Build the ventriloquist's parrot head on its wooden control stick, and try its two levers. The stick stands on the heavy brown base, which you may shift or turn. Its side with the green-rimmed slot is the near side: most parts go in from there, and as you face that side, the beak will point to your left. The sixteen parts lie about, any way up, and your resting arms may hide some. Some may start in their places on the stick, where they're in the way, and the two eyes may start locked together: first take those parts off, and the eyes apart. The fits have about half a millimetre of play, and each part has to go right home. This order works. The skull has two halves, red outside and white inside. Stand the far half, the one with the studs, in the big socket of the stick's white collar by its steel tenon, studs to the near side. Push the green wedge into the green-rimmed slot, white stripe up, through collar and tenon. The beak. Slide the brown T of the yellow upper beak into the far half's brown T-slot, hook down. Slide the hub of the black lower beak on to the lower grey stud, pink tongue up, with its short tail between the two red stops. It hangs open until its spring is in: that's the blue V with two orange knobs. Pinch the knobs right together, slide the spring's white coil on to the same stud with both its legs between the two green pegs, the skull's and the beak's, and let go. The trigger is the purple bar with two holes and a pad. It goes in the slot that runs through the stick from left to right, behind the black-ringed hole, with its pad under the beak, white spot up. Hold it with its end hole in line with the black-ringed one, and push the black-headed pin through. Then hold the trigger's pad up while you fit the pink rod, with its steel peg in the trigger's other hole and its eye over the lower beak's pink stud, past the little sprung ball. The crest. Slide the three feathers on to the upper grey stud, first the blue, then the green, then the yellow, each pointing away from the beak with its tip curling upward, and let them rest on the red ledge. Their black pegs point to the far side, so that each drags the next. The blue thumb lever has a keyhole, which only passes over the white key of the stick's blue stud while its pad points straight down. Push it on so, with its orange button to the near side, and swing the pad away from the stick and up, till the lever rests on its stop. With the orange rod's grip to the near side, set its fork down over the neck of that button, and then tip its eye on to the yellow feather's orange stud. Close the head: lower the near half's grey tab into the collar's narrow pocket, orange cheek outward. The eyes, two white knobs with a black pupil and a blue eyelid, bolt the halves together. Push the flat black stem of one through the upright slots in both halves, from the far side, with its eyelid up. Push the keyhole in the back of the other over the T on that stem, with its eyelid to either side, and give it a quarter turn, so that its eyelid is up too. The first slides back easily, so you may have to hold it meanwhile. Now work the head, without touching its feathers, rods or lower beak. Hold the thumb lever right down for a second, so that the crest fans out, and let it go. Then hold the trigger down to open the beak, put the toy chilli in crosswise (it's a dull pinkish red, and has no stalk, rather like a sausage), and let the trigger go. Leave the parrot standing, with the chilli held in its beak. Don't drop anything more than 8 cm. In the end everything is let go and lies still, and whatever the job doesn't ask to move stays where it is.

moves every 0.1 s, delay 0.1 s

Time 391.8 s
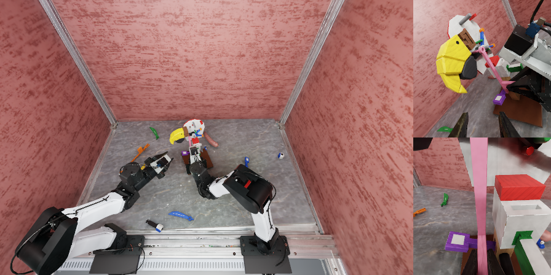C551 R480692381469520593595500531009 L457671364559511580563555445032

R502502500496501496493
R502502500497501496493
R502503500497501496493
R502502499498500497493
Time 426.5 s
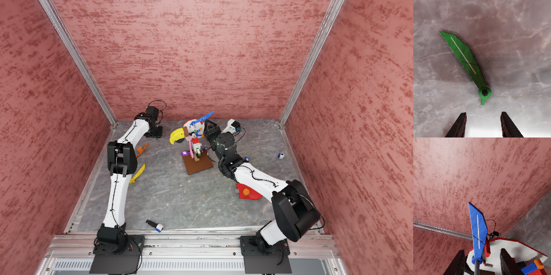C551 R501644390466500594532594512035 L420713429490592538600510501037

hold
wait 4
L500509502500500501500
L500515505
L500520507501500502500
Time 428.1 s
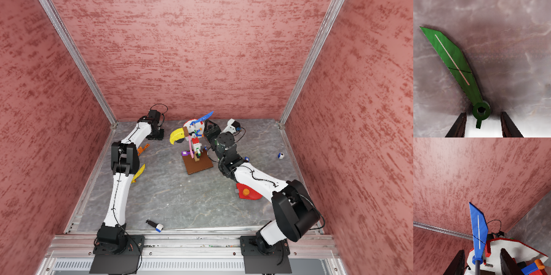C551 R501644390466499594532594512035 L420722431490592537600510501037

L498505505
L498504504
L498505503
L498504503
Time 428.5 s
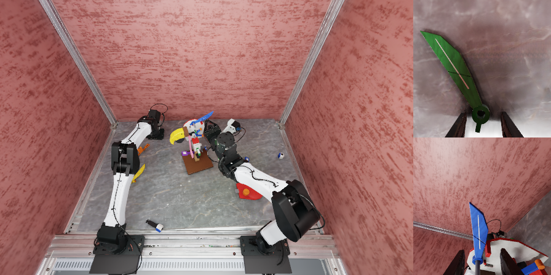C551 R501644390466499594532594512035 L420722432491592539600510501037

L498505503
L498505502
L498504501
L498504499
L498504498
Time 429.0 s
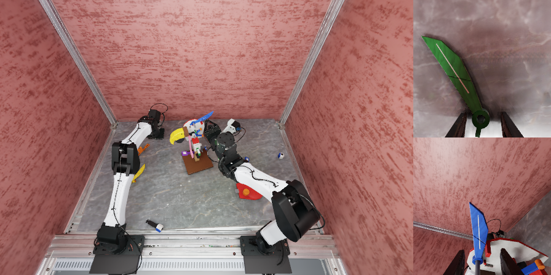C551 R501644390466499594532594512035 L420722433490591540599510501037

L498504498
L498504498
L499504497
L499504498
L499504497
L499504498
L499504497
L499504498
L499504498
L499504498
L499504498498500501464
L499504498498500501464
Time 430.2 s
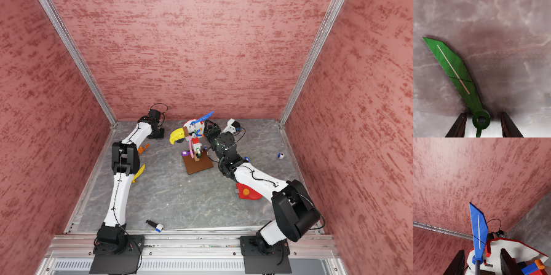C551 R501644390466499594532594512035 L420722433490591541599511501027

L499503497498500501483
L500503496498500500483
L499503496498500500483
L499503496
L500503496
L500503496
L500503496
L499503496
L499503496
L499503496
L500503496
L500490491499502500490
L501478487500504499490
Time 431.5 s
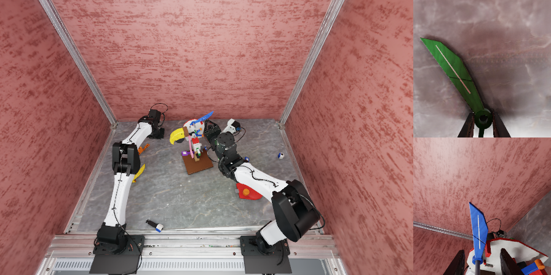C551 R501644390466499594532594512035 L420722434489591541599511501018

L502468477502509498490
L504458470505514497490
L506454464506517495490
L509450468510519493490
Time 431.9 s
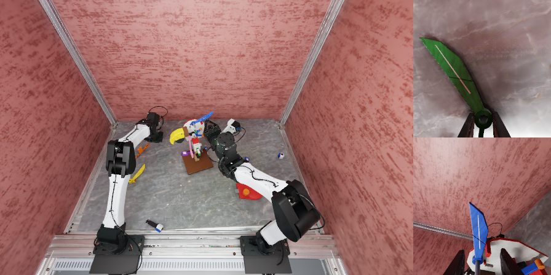C551 R501644390466499594532594512035 L419722424490592537599514494018

L512447477513518492490
L514447482514517492490
L514447485514516493490
L513449484513516493490
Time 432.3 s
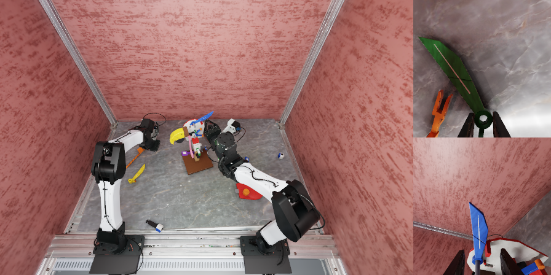C551 R501644390466499594532594512035 L419719408497594534597511479018

L511452480512515494490
L513455479511515494490
L516457478511516494490
L518458478511516494490
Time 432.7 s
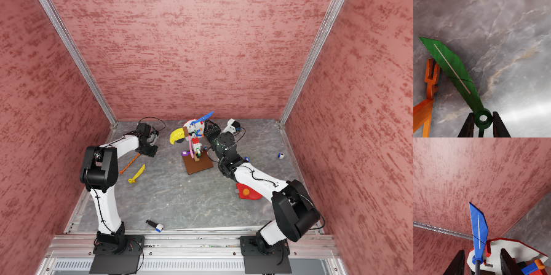C551 R501644390466499594532594512035 L419716396502594533594509466018

L518459477510516494490
L520461475510517494490
L522462472510518494490
L525465468510519494490
